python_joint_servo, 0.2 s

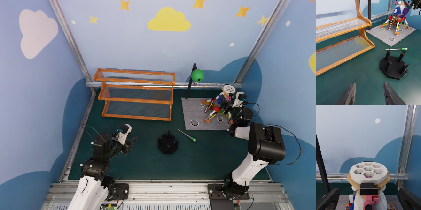R joints -15 102 42 68 -15 2, 474 -386 234, 99 0 13, 0 -100 0, 92. L joints -10 28 22 -16 27 10, 222 187 199, 73 -59 -34, -63 -78 0, 44. Camera -138 74 882, 64 -2 -77, 0 -100 2
right.servo_j([-0.263, 1.777, 0.727, 1.193, -0.261, 0.038])
right.gripper.move(0.092)
left.servo_j([-0.180, 0.483, 0.379, -0.287, 0.465, 0.182])
left.gripper.move(0.044)

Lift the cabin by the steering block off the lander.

right.servo_j([-0.260, 1.782, 0.737, 1.200, -0.251, 0.050])
right.gripper.move(0.093)
